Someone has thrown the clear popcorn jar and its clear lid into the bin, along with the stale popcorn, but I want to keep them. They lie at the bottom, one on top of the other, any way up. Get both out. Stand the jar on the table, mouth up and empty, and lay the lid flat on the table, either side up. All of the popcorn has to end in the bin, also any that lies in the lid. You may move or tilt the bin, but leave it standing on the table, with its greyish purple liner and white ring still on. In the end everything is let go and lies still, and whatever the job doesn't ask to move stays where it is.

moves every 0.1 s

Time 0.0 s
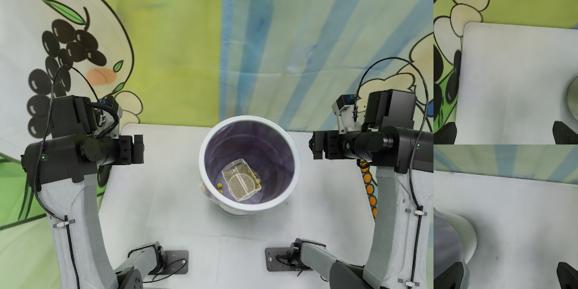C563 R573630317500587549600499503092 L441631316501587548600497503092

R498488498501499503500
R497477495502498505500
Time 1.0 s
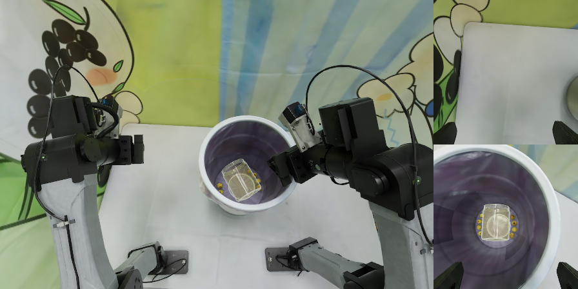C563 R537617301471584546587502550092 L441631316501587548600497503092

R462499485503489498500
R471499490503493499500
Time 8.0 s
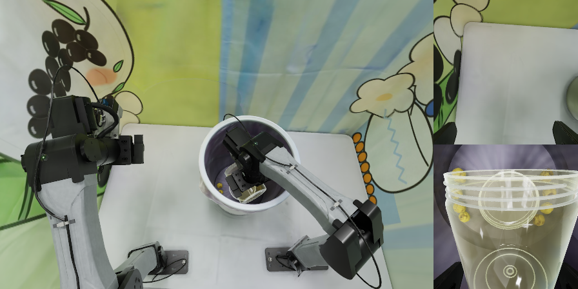C563 R525674301506600497590496544092 L441631316501587548600497503092

R493437500506498507500
R493435500508497508500
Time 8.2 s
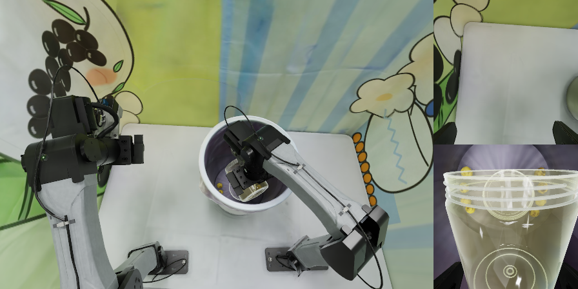C563 R525665301505600498589496544092 L441631316501587548600497503092

R492432502512496512500
R493431503515495514500
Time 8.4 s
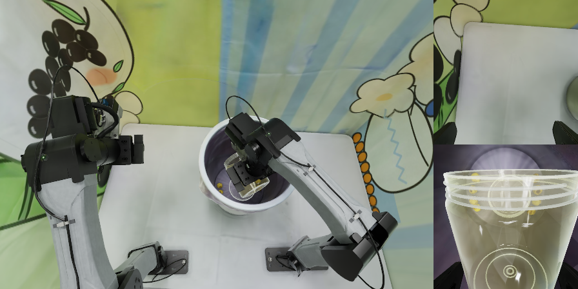C563 R524653302500600505589498545092 L441631316501587548600497503092

R496427501519494518500
R498425499522493520500
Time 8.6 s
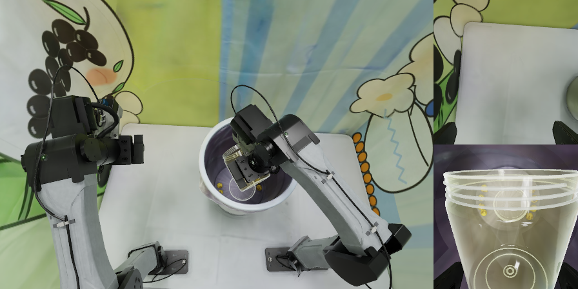C563 R523643303492599515589500546092 L441631316501587548600497503092

R503422497525492521500
R506420496526491521500
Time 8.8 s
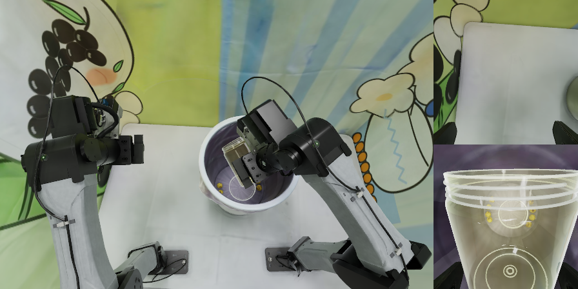C563 R523634302484596524587502549092 L441631316501587548600497503092

R514421502528492519500
R519422507530494518500
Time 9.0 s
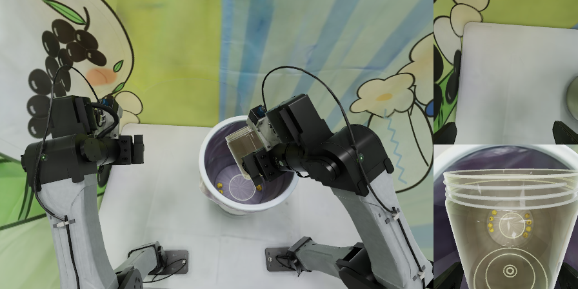C563 R526620303472587541586504551092 L441631316501587548600497503092

R530429515531498515500
R538435519531501513500
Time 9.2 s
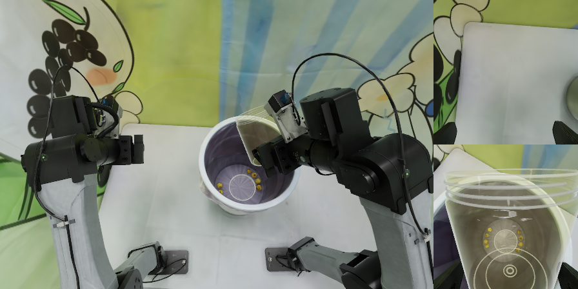C563 R532610308467576556588503548092 L441631316501587548600497503092

R549450524529505511500
R554462526528506509500
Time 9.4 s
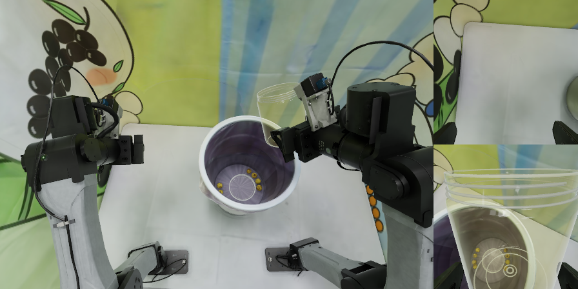C563 R543601314469563572592500540092 L441631316501587548600497503092

R556486525523505508500
R553503525518503507500
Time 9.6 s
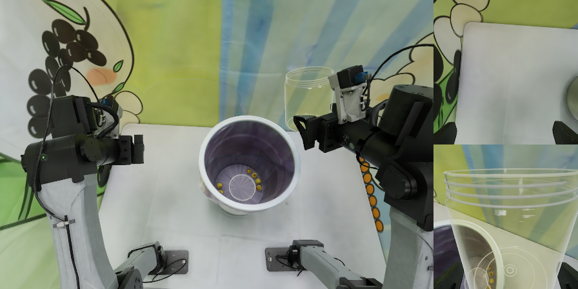C563 R552599319473553581595499532092 L441631316501587548600497503092

R547520523514500508500
R542528522513498508500
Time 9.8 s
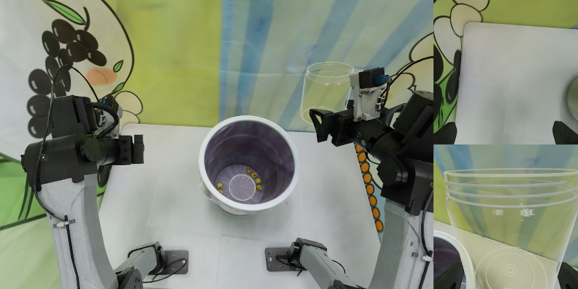C563 R567604327478543588597500524092 L441631316501587548600497503092

R534538516511495508500 L511497499500503499500
R528544512510493508500 L521494497500506499500
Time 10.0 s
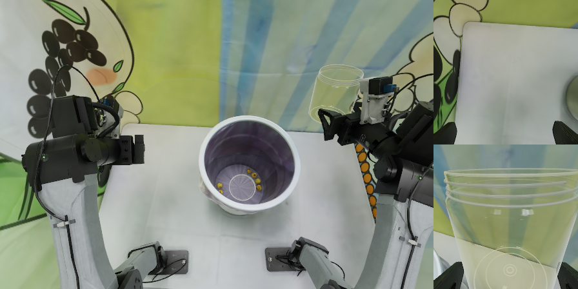C563 R574610330479538590598501522092 L442631316501588548600497503092

R522550508509492506500 L536489495500511498500
R519552506508491505500 L544482494502514497500
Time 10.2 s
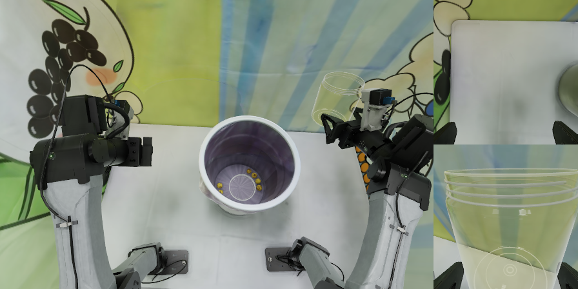C563 R581622334477531592597504523092 L449631314507589546600495494092

R516553504508491504500 L550478494503515497500
R515554505507491504500 L553478493503516496500
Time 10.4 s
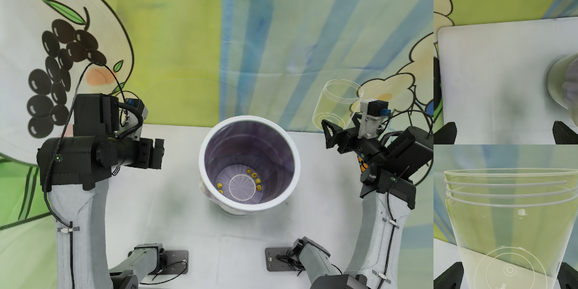C563 R585628335476526593597502524092 L456628313511588546599494486092

R514559505504492504500 L555480493503516496500
R514561505503492504500 L554482493503516496500
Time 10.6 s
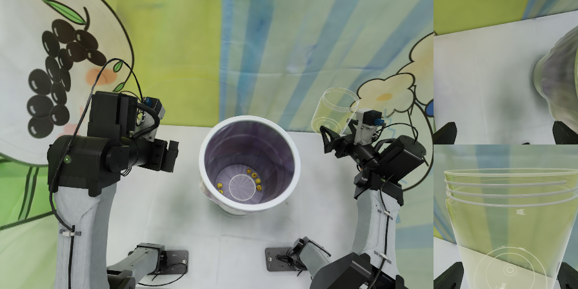C563 R589642337473522594596503527091 L468625311520587545596492472092

R514558504504493503500 L555484493502516497500
R513557503503493503500 L554485492502516497500
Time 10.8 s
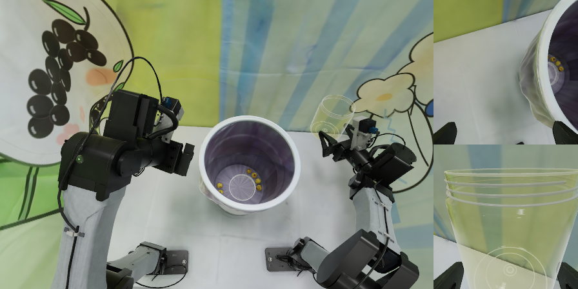C563 R593652339471519594596502529091 L479622309527586543592490461092

R512557501502494503500 L554488493503516499500
R512555501502494503500 L553491492504516500500
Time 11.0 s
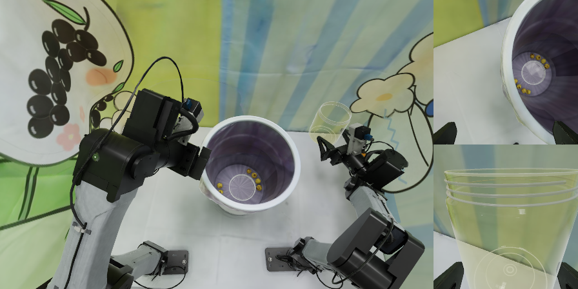C563 R595659340470518594595501530091 L486621308531586540588490454092

R511553501502494503500 L554492493505516501500
R511552501502495503500 L554492495506516501500
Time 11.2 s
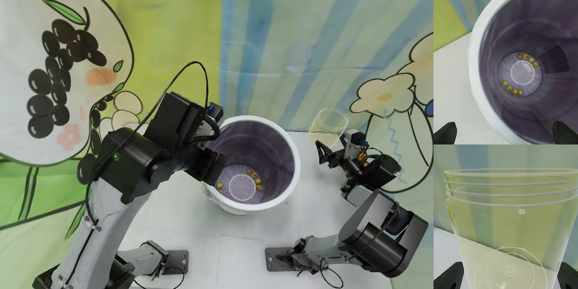C563 R598670341468515594595500532091 L498621304536586537580491441092

R509545499502495503500 L551493497506515501500
R507541498501496503500 L547494497506514501500
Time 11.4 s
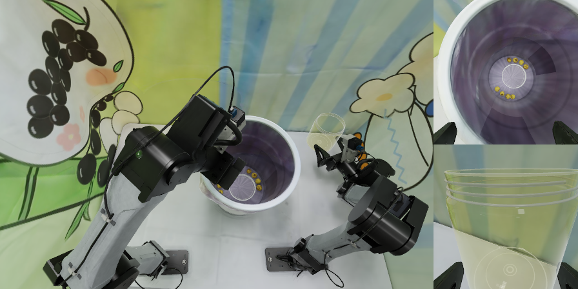C563 R600677342468514594594500533091 L505621303539585535576492435092

R506531498501496503500 L538494498506511501500
R505526498501497503500 L531494499506509500500
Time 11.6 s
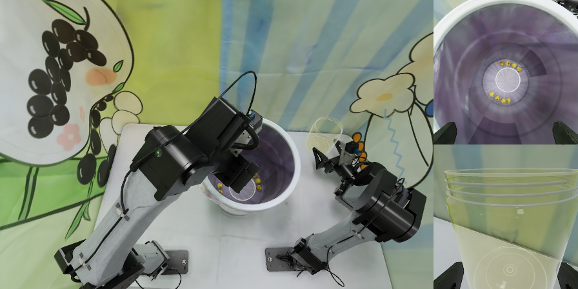C563 R601684342467513593594500534091 L514621302541585533569494428092

R505519499501497502500 L518493501505505500500
R505515500501498502500 L508493503505502500500
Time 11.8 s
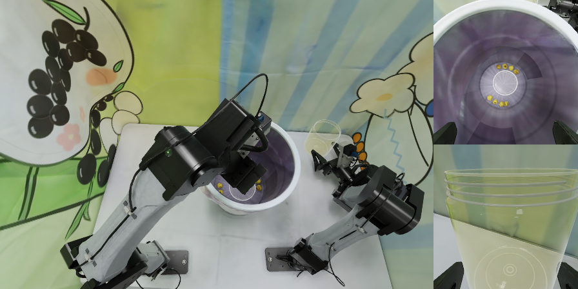C563 R601688341466512593594502534091 L516621301542585532568495427092

R505506500 L503493503504501500500
R505500501 L501494503504501499500
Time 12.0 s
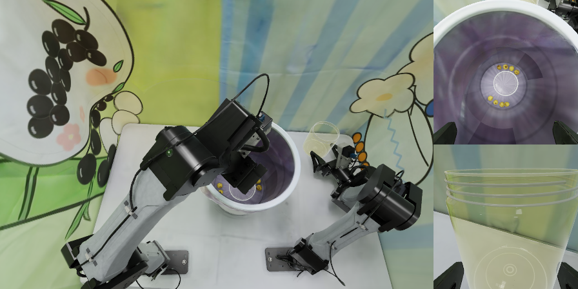C563 R601690341466512593594503534091 L516621301542585533568495427092

R505496501 L502494503503501499500
R505495501502498499500 L501494502503501499500
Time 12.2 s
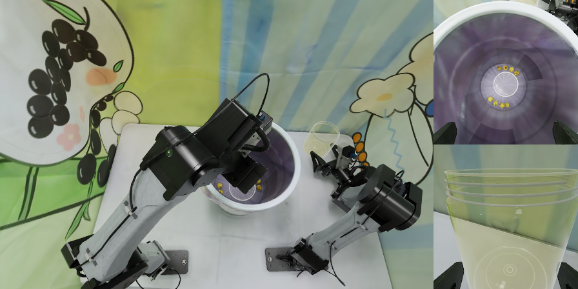C563 R601690341466512593594503534091 L517621302542585533568495427092

R505496501502498499500 L501495502
R505495501502498498500 L501495502
R505496501502498499500 L501495502
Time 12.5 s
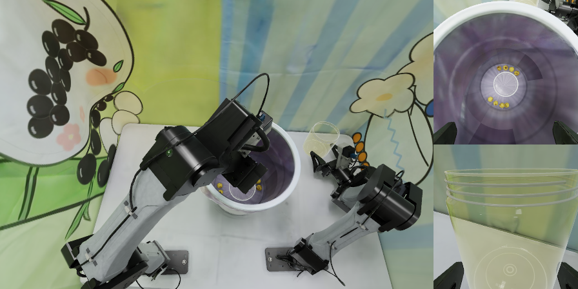C563 R601690341466512593594503534091 L517621302542585533568495427092

R505495501502498498500 L501495502
R505495501502498498500 L501495502
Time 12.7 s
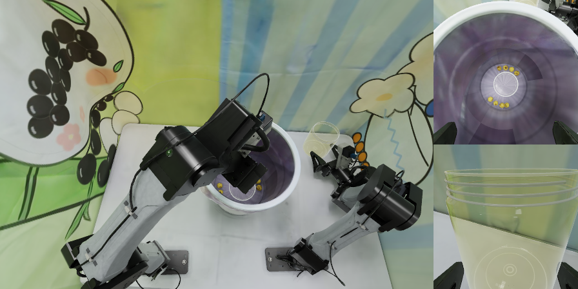C563 R601690341465512593594504534091 L517621302542584533568495426092

R505495502502498498500 L501495502
R505494502503498498500 L500496501
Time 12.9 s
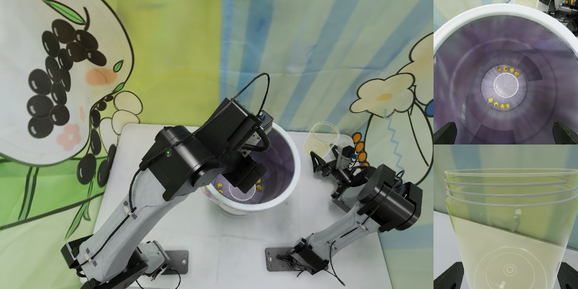C563 R601690341465513593594504534091 L517620302542584534567496426092

R505494502503498498500 L500497501
R505495501503498498500
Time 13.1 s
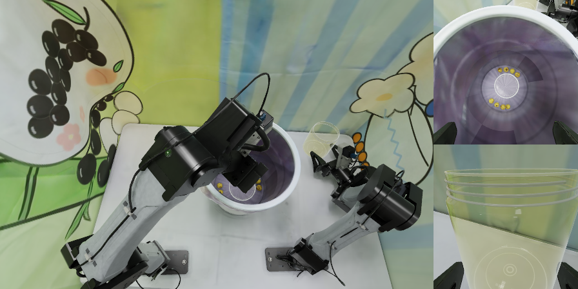C563 R601690341465512593594504534091 L517620302543584534567496426092

R505495501503498498500
R505495501502498498500
